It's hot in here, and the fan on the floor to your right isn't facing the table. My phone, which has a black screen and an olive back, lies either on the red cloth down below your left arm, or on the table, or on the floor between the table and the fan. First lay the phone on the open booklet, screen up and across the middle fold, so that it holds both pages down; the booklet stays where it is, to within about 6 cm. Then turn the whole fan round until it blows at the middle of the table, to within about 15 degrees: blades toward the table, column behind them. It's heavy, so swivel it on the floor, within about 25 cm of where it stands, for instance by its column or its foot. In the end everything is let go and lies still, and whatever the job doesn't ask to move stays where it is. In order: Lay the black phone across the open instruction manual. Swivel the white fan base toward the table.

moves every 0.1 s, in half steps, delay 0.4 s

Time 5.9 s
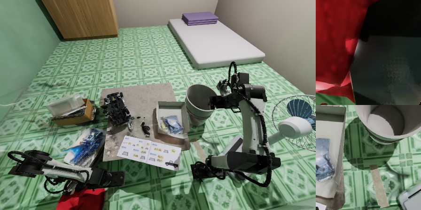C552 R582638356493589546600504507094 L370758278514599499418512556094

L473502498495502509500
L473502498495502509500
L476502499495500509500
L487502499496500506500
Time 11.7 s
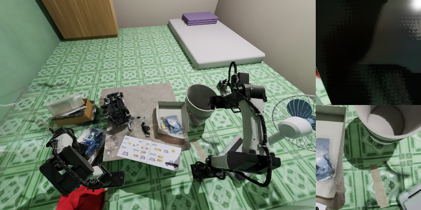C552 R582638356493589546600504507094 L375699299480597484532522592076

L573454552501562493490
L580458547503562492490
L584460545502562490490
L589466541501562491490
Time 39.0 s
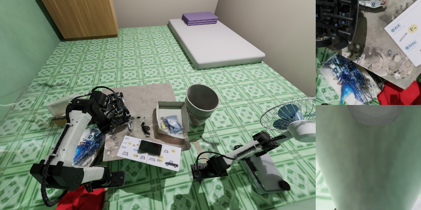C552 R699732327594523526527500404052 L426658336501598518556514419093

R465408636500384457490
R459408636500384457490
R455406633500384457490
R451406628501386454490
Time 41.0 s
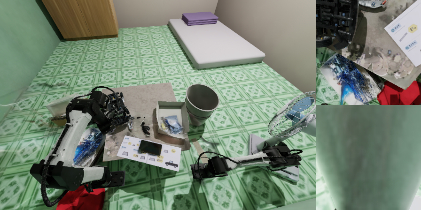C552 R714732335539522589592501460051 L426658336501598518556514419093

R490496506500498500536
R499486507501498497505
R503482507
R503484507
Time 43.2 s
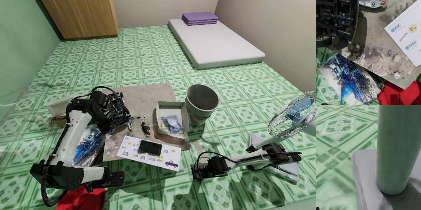C552 R694741327565534568571503430093 L426658336501598518556514419093

R520474492505586491500
R521476489505588491500
R528480489506588493500
R528486489505588496500
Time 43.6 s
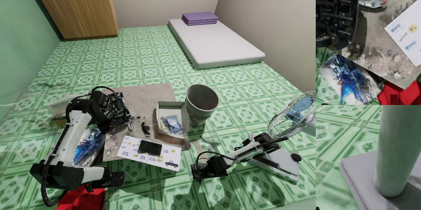C552 R693739334583534544547499412093 L426658336501598518556514419093

R524494486503588497500
R519502483501588497500
R515510479497582499500
R507524471494576500500
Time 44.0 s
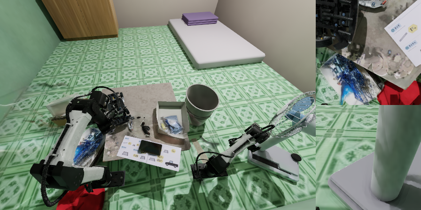C552 R694737340594530514515498401093 L426658336501598518556514419093

R498540458490560506500
R490558450485546511500
R480572446482532514500
R476570453484522513500
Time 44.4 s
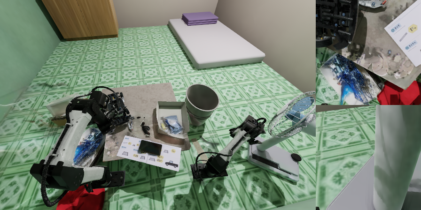C552 R699730346596524483481504402093 L426658336501598518556514419093

R479562461486516512500
R483552470489512509500
R487548473490512508500
R488542477490508506500
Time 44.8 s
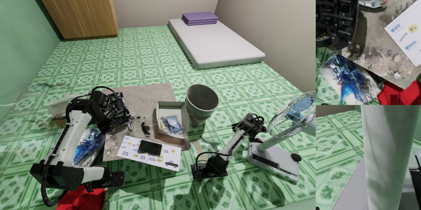C552 R701729345591523466464504407093 L426658336501598518556514419093

R491526484493506505500
R498510490
R503498497
R504494500
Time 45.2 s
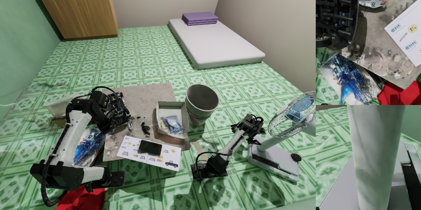C552 R699734342589525461460500408093 L426658336501598518556514419093

R503496501
hold
hold
R517498495
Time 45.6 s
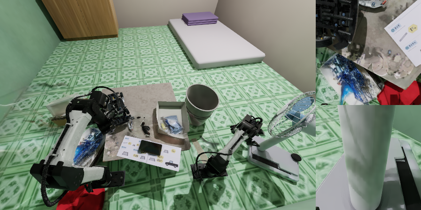C552 R698736341588525459458497409093 L426658336501598518556514419093

R533496491500500496500
R550498486
R560502473497498497500
R559504471
R557502481497492499500
R547500494500490500500
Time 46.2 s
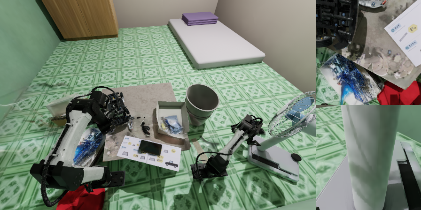C552 R700735341588524459458499409093 L426658336501598518556514419093

R539500501500488500500
R526502506500488500500
R516504508500490500500
R510504509500490500487
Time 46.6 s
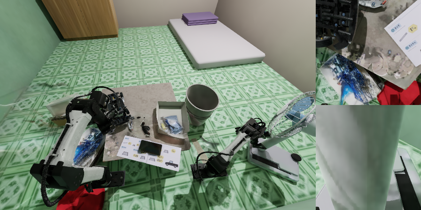C552 R708736335586522455454498411093 L426658336501598518556514419093

R508502510502490499487
R510500509502490499493
R510500509502492499500
R507502506502494499500
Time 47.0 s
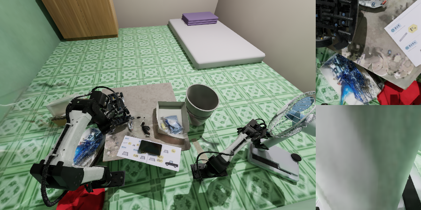C552 R712736334587522456455497411090 L426658336501598518556514419093

R505502502
R503502501500498500460
R503498501500498500460
R501498502500500500460
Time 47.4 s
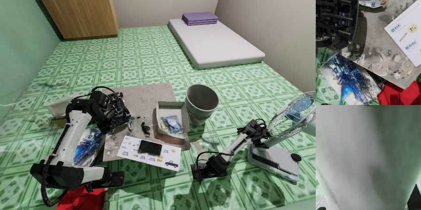C552 R712736335588522458457498410080 L426658336501598518556514419093

R502498504502498499460
R502498504502498499460
R502498504502498499460
R499508507500490504490
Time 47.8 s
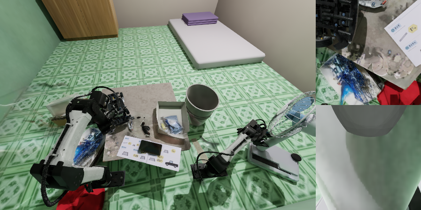C552 R713736335588522459458498409051 L426658336501598518556514419093

R495516513497482508490
R494524518496474512490
R495532524495466515490
R492534523494460518490
R488538524493454520490
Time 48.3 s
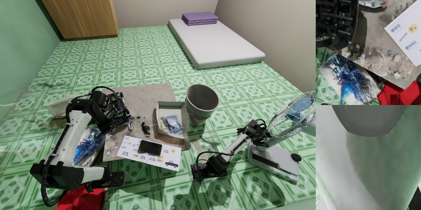C552 R713736335588522459458498409051 L426658336501598518556514419093

R483536518493446520490
R477534512492440523490
R474528504491434521490
R470524500492430518490
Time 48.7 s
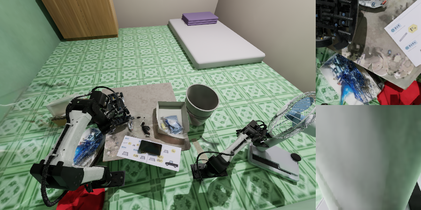C552 R712736334590520462461499408051 L426658336501598518556514419093

R470518500492426516490
R470514500491424515490
R471510499490424513490
R472504501490424508490
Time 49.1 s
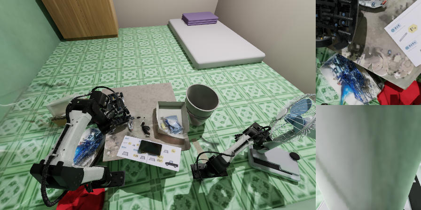C552 R709736329595520475474500403051 L426658336501598518556514419093

R472500501492424506490
R473494503491424504490
R479496511493446505490
R483496522495466504490
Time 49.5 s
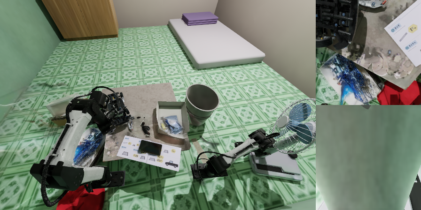C552 R706736320598520495495500400051 L426658336501598518556514419093

R488498524496488506490
R490498513498500505490
R492498512498500505490
R492498512498500505490
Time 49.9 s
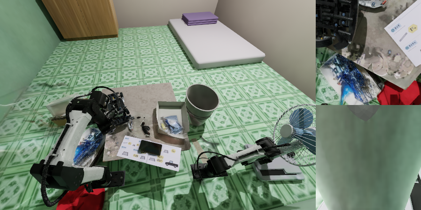C552 R705736312597521512512500401052 L426658336501598518556514419093

R492498512498500505490
R492498512498500505490
R492498512498500505490
R492498512498500505490
R492498512498500505490
R492498512498500505490
R494496511
R496494510
R496494510
R496494510
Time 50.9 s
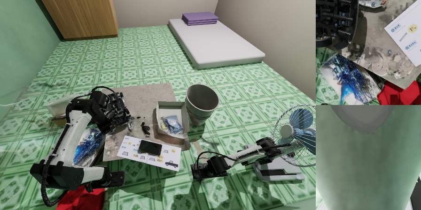C552 R705736312597522511512500401052 L426658336501598518556514419093

R496494510
R496494510
R496494510
R496494510
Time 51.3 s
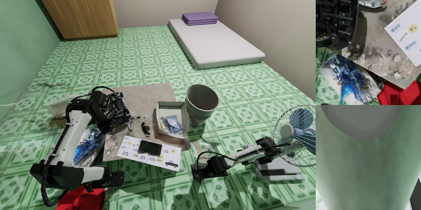C552 R705736312597522510510500401051 L426658336501598518556514419093

R496494510
R496494510
R498496505500498500540
R502498499502500499540
R491498499501500502537
R492486490501502502505
R465486482500502511500
R445480482501502517500
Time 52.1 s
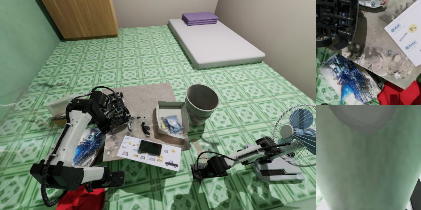C552 R704737312596524510511500401072 L426658336501598518556514419093

R436476486500502522500
R434482486502504525500
R452488488504506520500
R470494484506508515500
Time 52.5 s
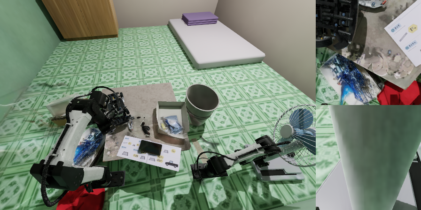C552 R698741312594532511512498401093 L426658336501598518556514419093

R492496486507508506500
R505494485506510500500
R517488489508508494500
R520484490508508494500
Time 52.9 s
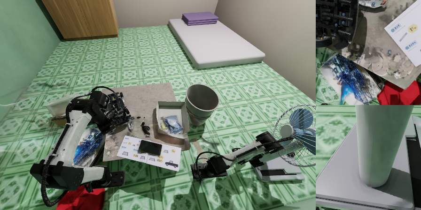C552 R684739312588547512515497401093 L426658336501598518556514419093

R520484490508508492500
R520484490508508492500
R520482490508508492500
R518482492506506493500
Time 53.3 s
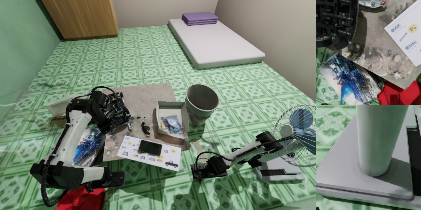C552 R681740311585551511515497401093 L426658336501598518556514419093

R517484495503506492500
R516484496501504493500
R512488493502504495500
R508490492
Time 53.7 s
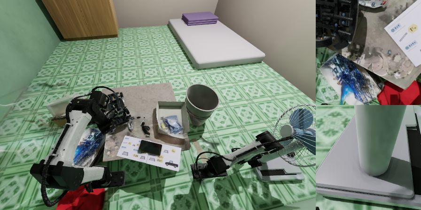C552 R681740311585551511514499401093 L426658336501598518556514419093

R505492496
R503496501
hold
hold
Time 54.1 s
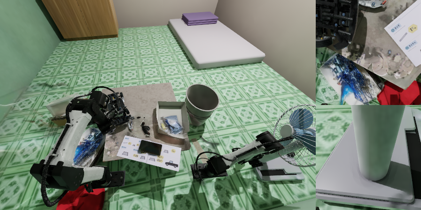C552 R682739311586550511512500401093 L426658336501598518556514419093

hold
hold
hold
hold
